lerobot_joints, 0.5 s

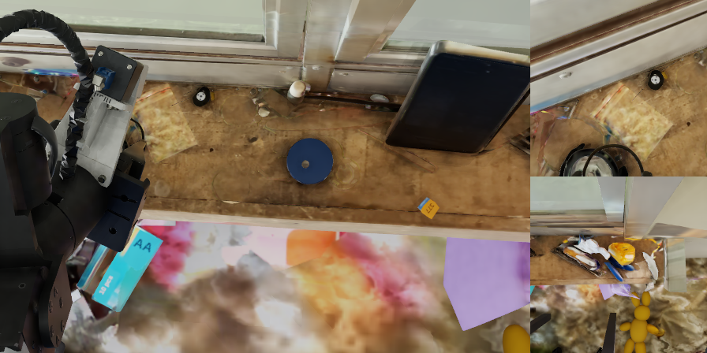R joints -13 77 98 -84 -6 -11, 271 -275 319, 47 0 -88, -1 -100 -1, 93. L joints 7 82 38 -12 15 24, 334 228 67, 56 -19 -81, -36 -93 -3, 34. Camera 238 105 726, 12 0 -99, 7 -100 1
{"right_j1.pos": -13.2, "right_j2.pos": 76.6, "right_j3.pos": 98.1, "right_j4.pos": -84.4, "right_j5.pos": -6.1, "right_j6.pos": -11.1, "right_grip.pos": 100, "left_j1.pos": 7.1, "left_j2.pos": 82.4, "left_j3.pos": 37.9, "left_j4.pos": -12.4, "left_j5.pos": 14.9, "left_j6.pos": 24.2, "left_grip.pos": 37}

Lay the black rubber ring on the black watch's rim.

{"right_j1.pos": -13.2, "right_j2.pos": 76.6, "right_j3.pos": 98.1, "right_j4.pos": -84.4, "right_j5.pos": -6.1, "right_j6.pos": -11.1, "right_grip.pos": 100, "left_j1.pos": 12.0, "left_j2.pos": 84.8, "left_j3.pos": 34.6, "left_j4.pos": -7.4, "left_j5.pos": 17.1, "left_j6.pos": 26.8, "left_grip.pos": 33}
